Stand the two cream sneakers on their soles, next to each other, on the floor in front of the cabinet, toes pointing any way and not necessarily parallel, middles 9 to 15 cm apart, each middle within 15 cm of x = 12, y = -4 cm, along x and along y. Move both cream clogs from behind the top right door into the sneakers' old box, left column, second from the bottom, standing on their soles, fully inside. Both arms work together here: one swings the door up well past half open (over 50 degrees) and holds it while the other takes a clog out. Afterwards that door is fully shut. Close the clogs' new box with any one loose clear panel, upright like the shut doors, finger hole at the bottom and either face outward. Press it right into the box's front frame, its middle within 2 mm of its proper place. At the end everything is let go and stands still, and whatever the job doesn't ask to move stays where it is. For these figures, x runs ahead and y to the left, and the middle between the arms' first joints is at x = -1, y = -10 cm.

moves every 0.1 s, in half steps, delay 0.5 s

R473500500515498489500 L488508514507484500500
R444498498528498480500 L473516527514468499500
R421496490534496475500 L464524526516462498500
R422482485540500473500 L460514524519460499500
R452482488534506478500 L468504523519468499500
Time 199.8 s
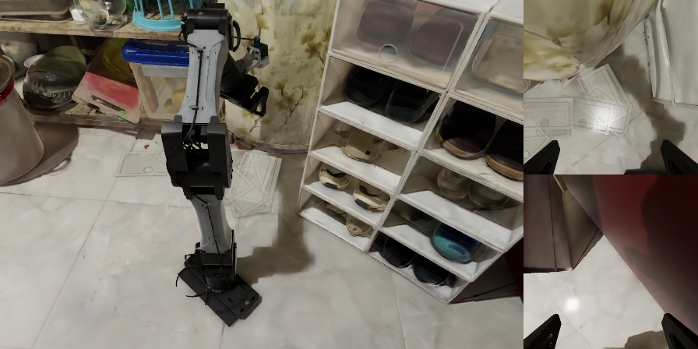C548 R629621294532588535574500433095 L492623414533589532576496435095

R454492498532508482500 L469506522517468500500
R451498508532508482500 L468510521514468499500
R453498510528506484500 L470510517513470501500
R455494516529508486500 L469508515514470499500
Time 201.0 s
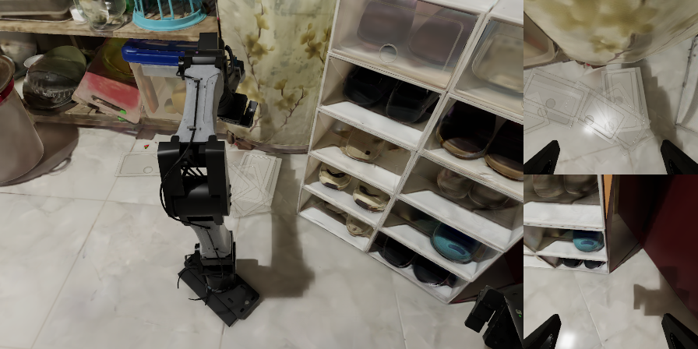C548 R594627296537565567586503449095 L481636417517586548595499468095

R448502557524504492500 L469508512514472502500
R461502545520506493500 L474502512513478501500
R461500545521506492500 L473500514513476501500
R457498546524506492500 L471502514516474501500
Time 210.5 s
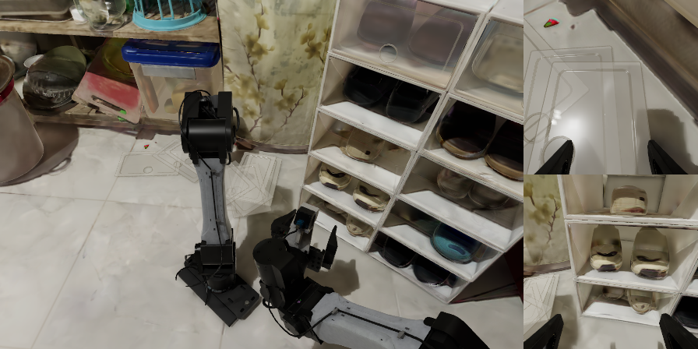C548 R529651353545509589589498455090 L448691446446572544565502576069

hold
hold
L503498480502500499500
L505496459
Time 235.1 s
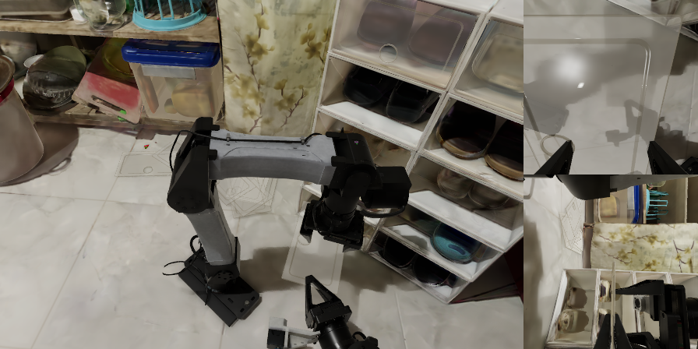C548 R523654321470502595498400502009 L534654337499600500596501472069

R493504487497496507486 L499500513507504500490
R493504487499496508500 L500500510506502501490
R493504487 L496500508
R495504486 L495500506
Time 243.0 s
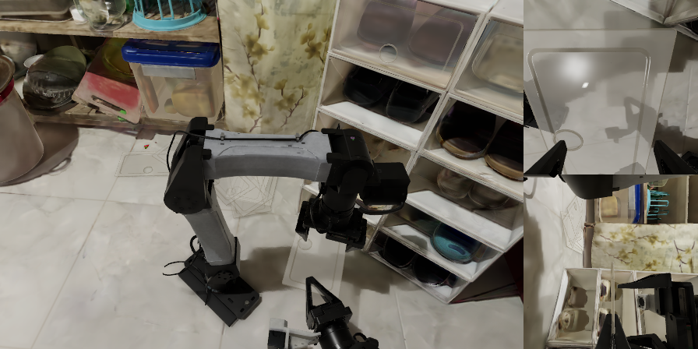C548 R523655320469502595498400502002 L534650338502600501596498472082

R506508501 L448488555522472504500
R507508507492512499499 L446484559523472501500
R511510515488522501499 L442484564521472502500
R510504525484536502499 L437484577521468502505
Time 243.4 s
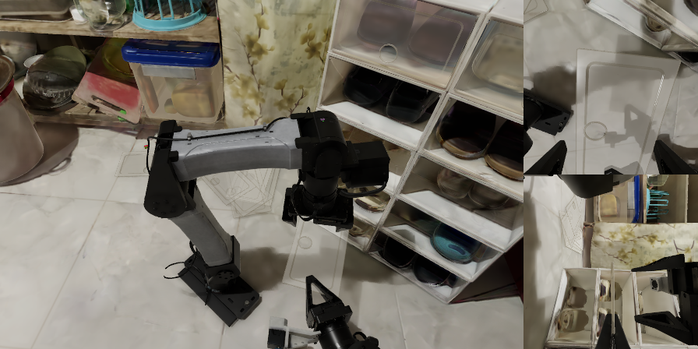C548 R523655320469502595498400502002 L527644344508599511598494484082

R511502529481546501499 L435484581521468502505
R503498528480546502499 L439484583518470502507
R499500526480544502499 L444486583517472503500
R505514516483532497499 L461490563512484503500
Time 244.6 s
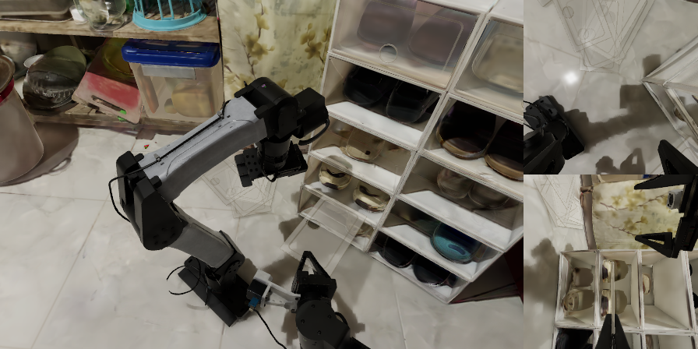C548 R522648331500513599509401513002 L503639372495596529595496531090

R503522518 L505488516509500499500
R503522515495498496499 L502490513509498499500
R505522516 L501494509
R506522515 L499498506
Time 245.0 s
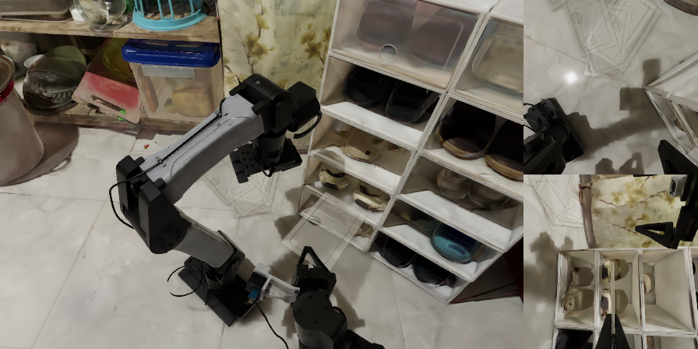C548 R523648333502514599510402514002 L501639374493595530593495535090

R505522514496500495499
R500522510
R496520505
R494520505
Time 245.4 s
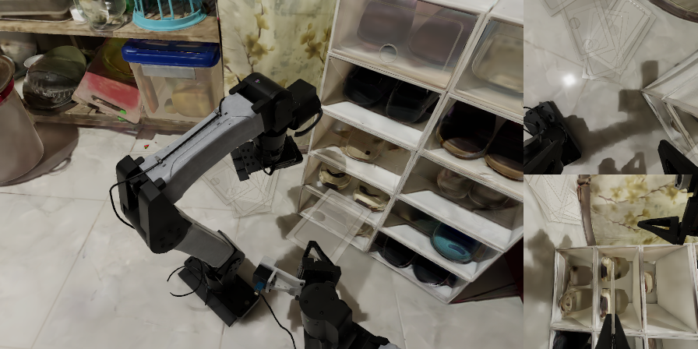C548 R525648336502515599511402514002 L501638376494594532594494535090

R494520505
R495518504
R495520504
R497516502
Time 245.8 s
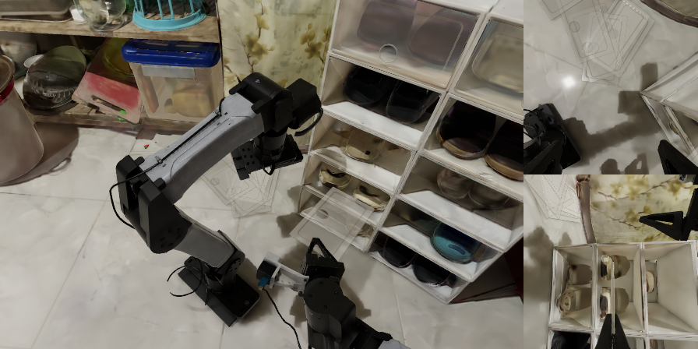C548 R527648338503515599511402515002 L501637376494594534593494535090

R497510502
hold
hold
hold
hold
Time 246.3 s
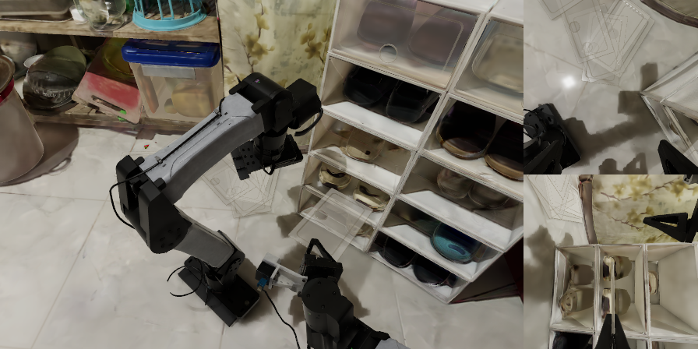C548 R526650338503516599510402516002 L501637376494594534593494535090

hold
hold
R501512502501500504499
R502526506500500507499
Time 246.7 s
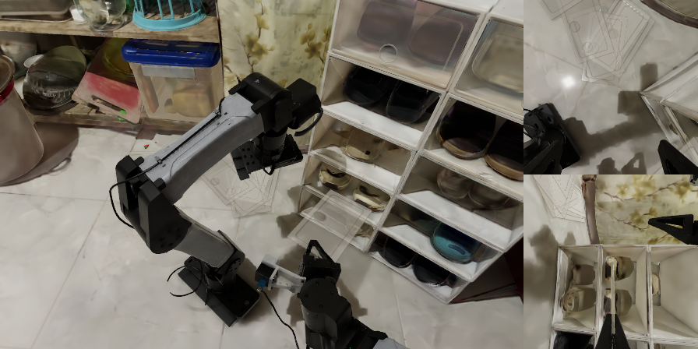C548 R526651338503517599508402516002 L501637376494594534593493535090

R508536514499498506499
R515540521
R525534531500496503499
R531528537
R544530550499496498499
R555534562496498495499
R566538571495500494499
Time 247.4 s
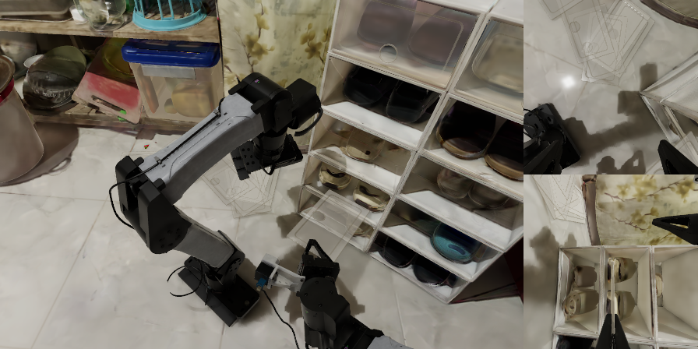C548 R526653340502516599510402516002 L501637376494594534593493535090

R575540577494506492499
R578538577493508493499
R578536577493510493499
R577532575493512493499
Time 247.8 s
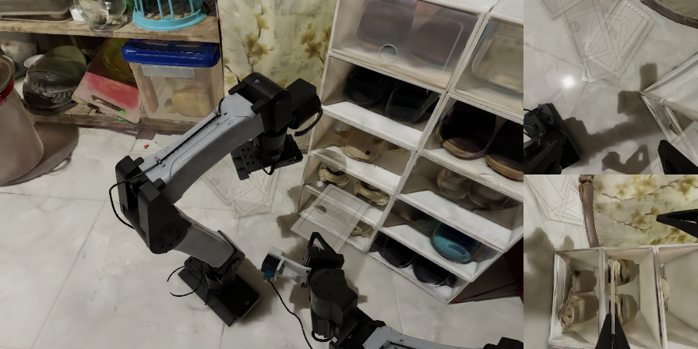C548 R529655346499514599512402514002 L501637376494594534593493535090

R563524570494508495499
R551520564494506495499
R555520566494506495499
R548514546495508494499
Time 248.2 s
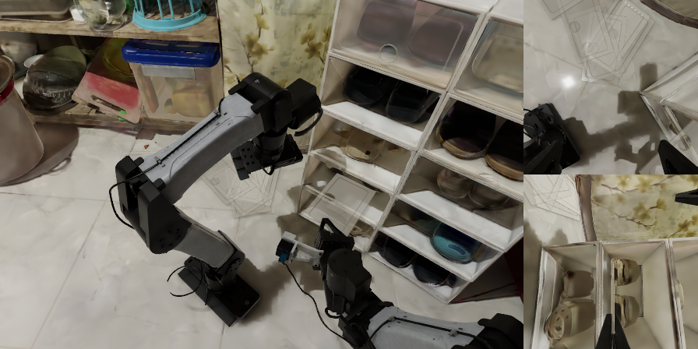C548 R537658358499514599511402514002 L501637376494594534593493535090

R538508525500508493499
R527500507503508490499
R524494502506508488499
R523490501511508487499
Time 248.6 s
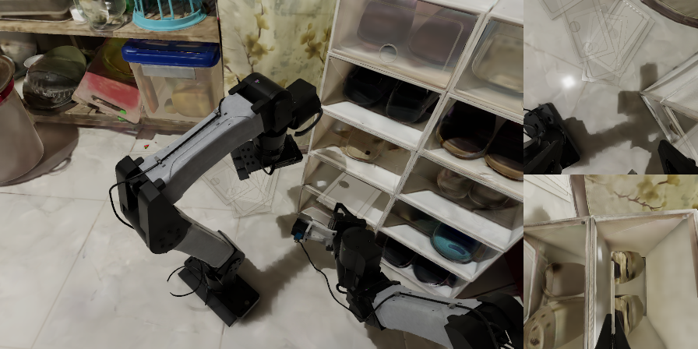C548 R546659369503513599511401513002 L501637376494594534593493535090

R522482499513508488499
R519478496516510488499
R517474490519510489499
R503476480519510492499
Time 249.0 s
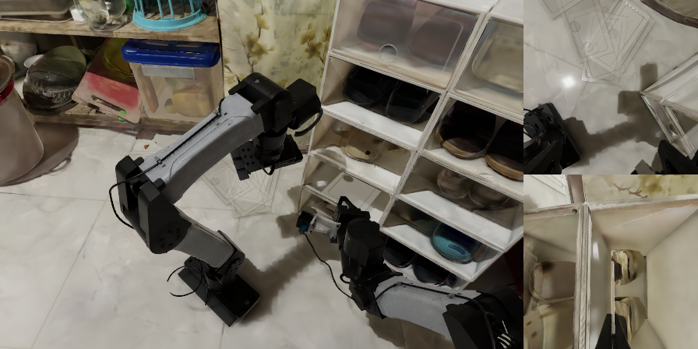C548 R548659373503513599510401513002 L501637376494594534593493535090

R491476470519510492499
R480476455516508495499
R472476444515506497499
R466474436513504498499
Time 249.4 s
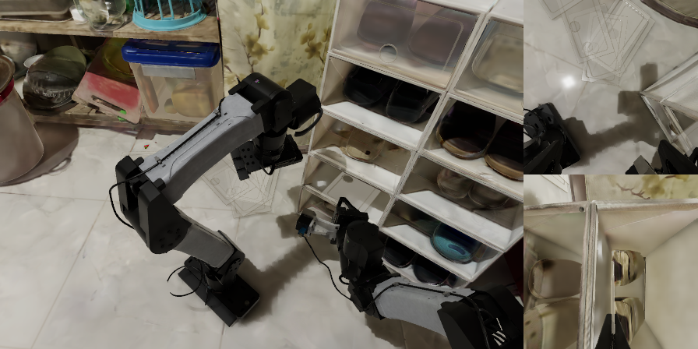C548 R548661374504512599505401511002 L501637376494594534593493535090

R464474433512502499499
R462472431510502500499
R462470434507502500499
R465470441506500501499
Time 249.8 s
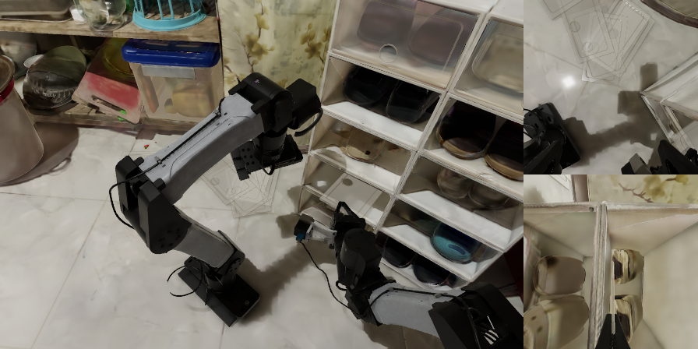C548 R547662371505509599502400509002 L501637376494594534593493535090

R469472451
R474474457
R479474464504498499499
R483476466
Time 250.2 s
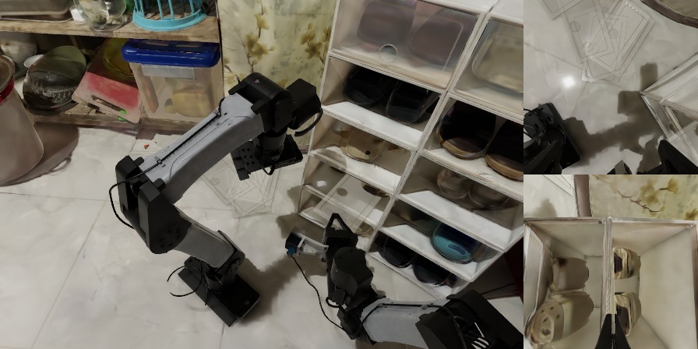C548 R542663363507506600501400506002 L501637376494594534593493535090

R484476467503496498499
R482476468
R482478468
R482478471
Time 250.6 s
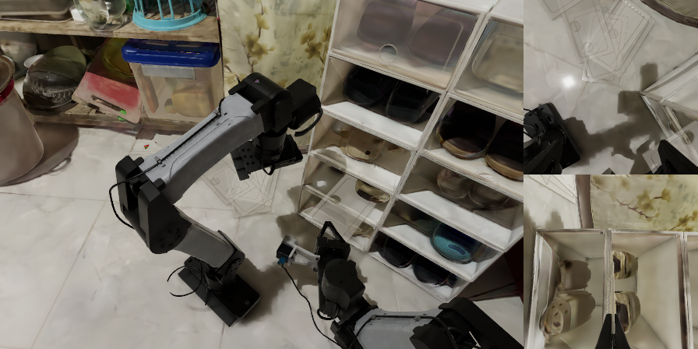C548 R538663358507505600501400505002 L501637376494594534593493535090

R487478475
R491478477
R493478480
R494478482
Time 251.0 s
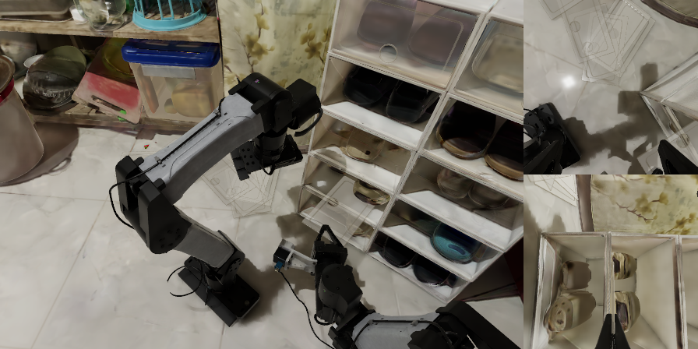C548 R536663355506505600501400505002 L501637376494594534593493535090

R494478482
R494478482
R494480485
R497480492
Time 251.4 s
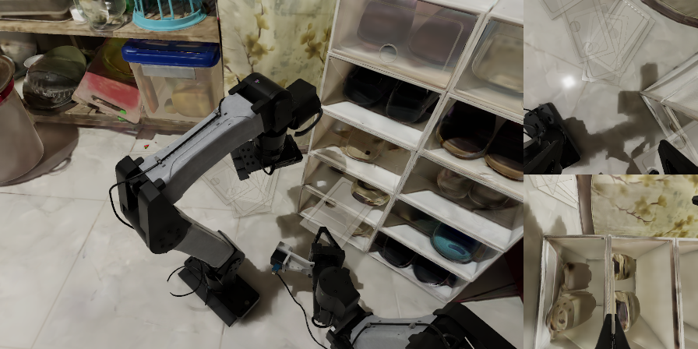C548 R535663354506505600501400505002 L501637376494594534593493535090

R502482499
R504486502
R504490502
R504494502
R504496502
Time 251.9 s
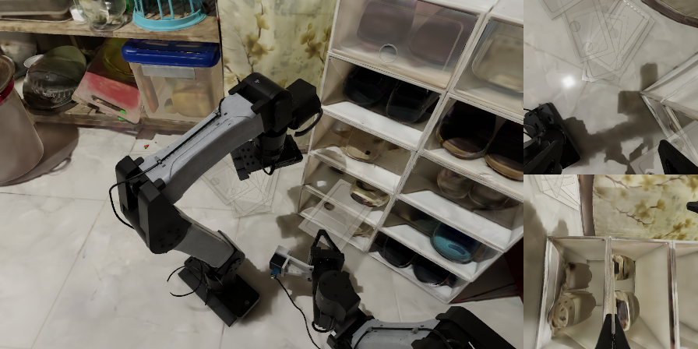C548 R534663352505505600500400505002 L501637376494594534593493535090

R504496502
R504496502
R503496500
R503496500
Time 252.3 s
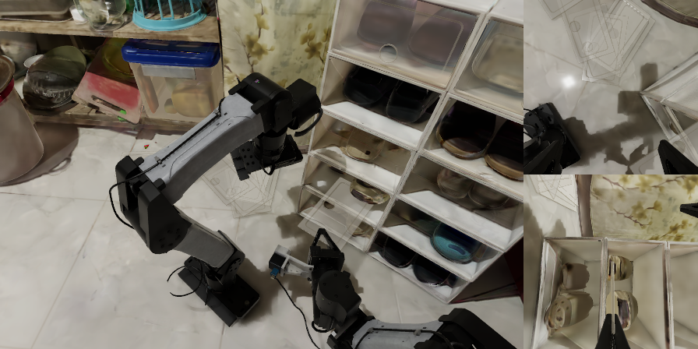C548 R533661352504505600499400505002 L501637376494594534593493535090

R503496500
R503496500
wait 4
R491500491
R483500483500502500499
R474502477
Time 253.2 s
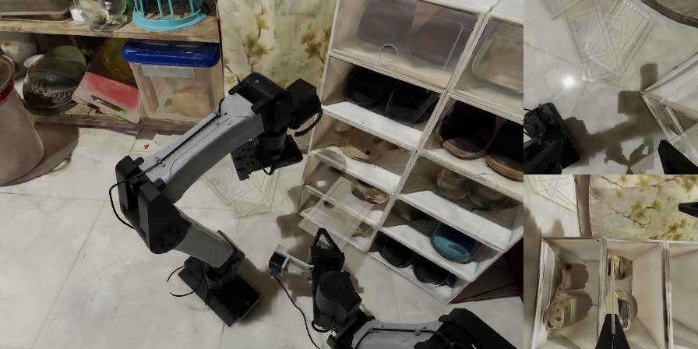C548 R533661352505504600500400504002 L501637376494594534593493535090

R463502473
R454512471496498501499
R452522471492496499499
R461526477478496504499
R469528481464496509499
R480498490461498518499
R487474492460502524499
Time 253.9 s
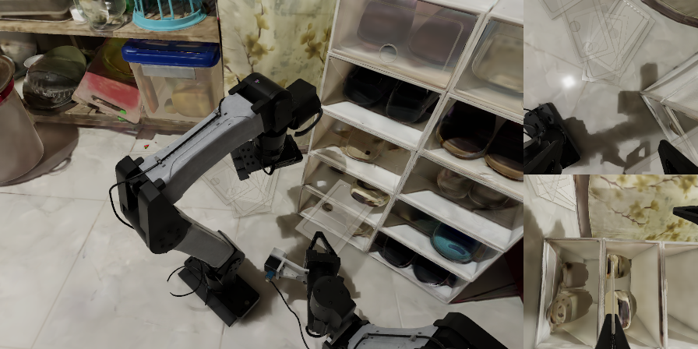C548 R531660349507503600500400503002 L501637376494594534593493535090

R471478474474500519499
R456490456487500509499
R450520430493494500499
R449534419495490496499
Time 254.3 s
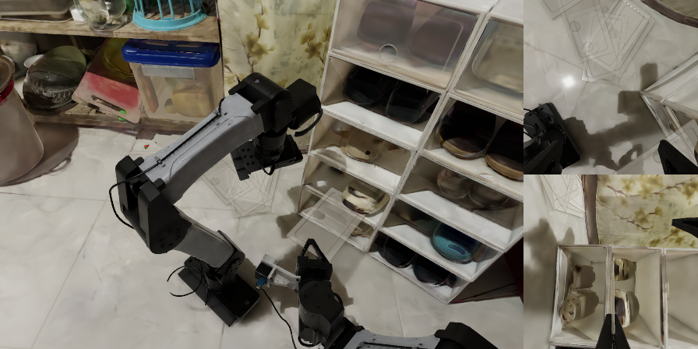C548 R527660345506510599503401510002 L501637376494594534593493535090

R472532437496492495499
R486524436498492497499
R491524430498490497499
R494532430495488494499
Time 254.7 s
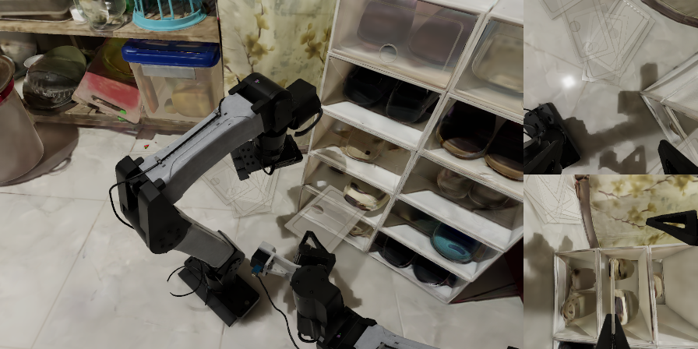C548 R523650342505516599515402515002 L501637376494594534593493535090

R477536423496478491499
R469538423496470491499
R475540444496476491499
R463540473497466492499
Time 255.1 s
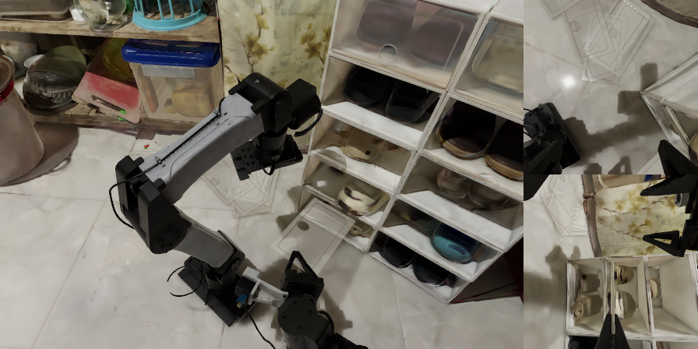C548 R517651330499515599515402515002 L501637376494594534593493535090

R452540498499456491499
R445550510499448491499
R444560518499444488499
R444570525499440486499
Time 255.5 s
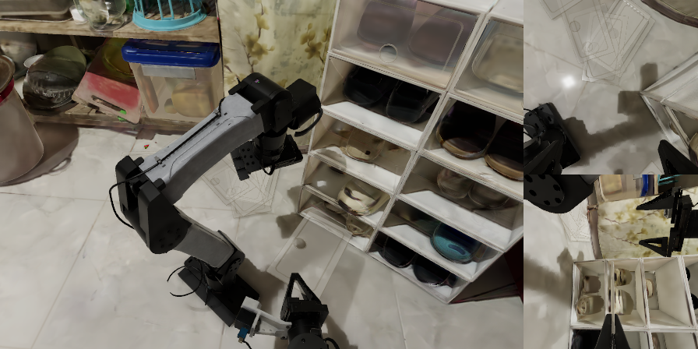C548 R515651318490513599512402514002 L501637376494594534593493535090

R444578528500438483499
R450580536500436483499
R452578542499434486499
R456576552501432487499
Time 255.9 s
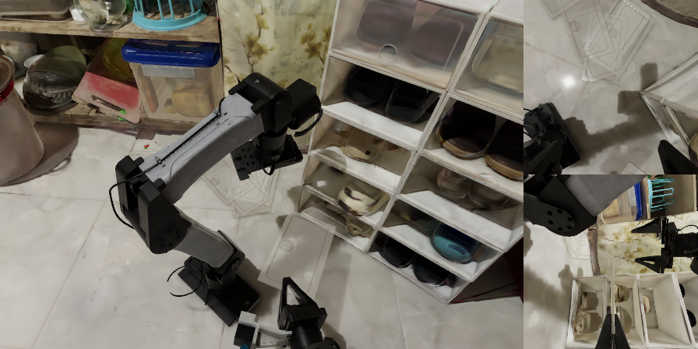C548 R511649318474508596511401511002 L501637376494594534593493535090

R457570560503432490499
R460560534500446493499
R463564531497446492499
R466570535494446492499
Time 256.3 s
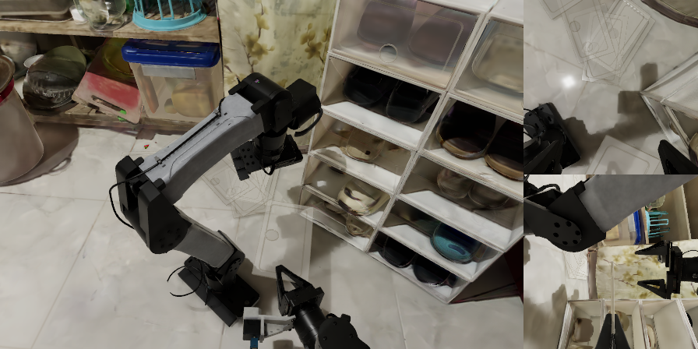C548 R508654326453505588505400508002 L501637376494594534593493535090

R468568531493452493499
R488578545490464493499 L506510495490502497500
R494580546487472492499 L513522491484504495500
R495576558488476494499 L516530488478506494500
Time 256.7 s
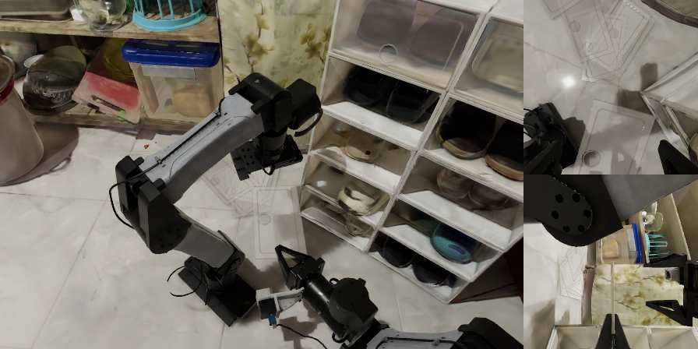C548 R507657338436501577501400503002 L501637376494594534593493535090

R494578544485480493499 L517528490481506494500
R495580521480484492499 L520532493478506494500
R489584498477486492499 L521538495475504493500
R487582492477488492499 L518532497481504494500
